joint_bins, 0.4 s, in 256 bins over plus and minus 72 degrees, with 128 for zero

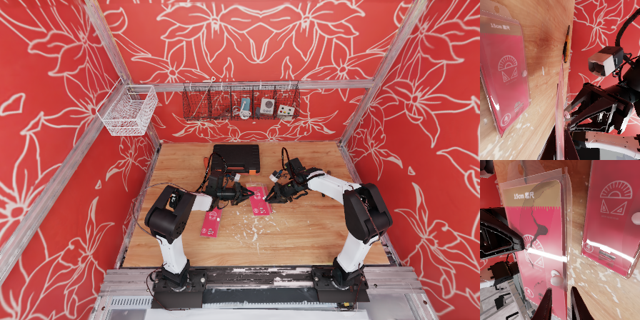R joints 22 105 68 -39 -46 22, 292 -59 104, -10 74 -66, 7 -66 -75, 21. L joints -23 106 45 29 55 -64, 322 20 107, 14 -94 -30, 6 -29 95, 8. Camera -131 61 897, 64 1 -77, -1 -100 -2

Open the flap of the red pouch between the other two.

124 130 124 135 116 127 40 128 128 128 128 128 128 0
